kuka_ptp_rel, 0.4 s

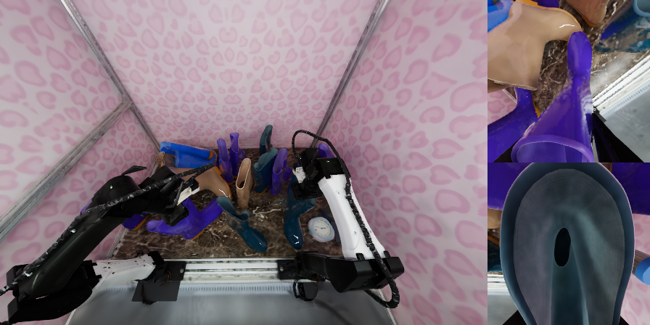R joints 4 79 88 -90 4 -4, 238 -304 228, 14 -6 -99, 12 -99 7, 52. L joints -42 72 91 -94 -6 3, 168 174 273, 26 -10 -96, -69 -71 -11, 60. Camera -45 -63 799, 64 0 -77, -1 -100 -1

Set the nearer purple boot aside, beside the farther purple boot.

R: PTP_REL {A1 0.04, A2 -0.03, A3 0.15, A4 -0.01, A5 0.01, A6 0.04}
R: GRIP(91.8)
L: PTP_REL {A1 4.83, A2 -0.89, A3 -1.27, A4 0.04, A5 0.98, A6 5.96}
L: GRIP(19.1)
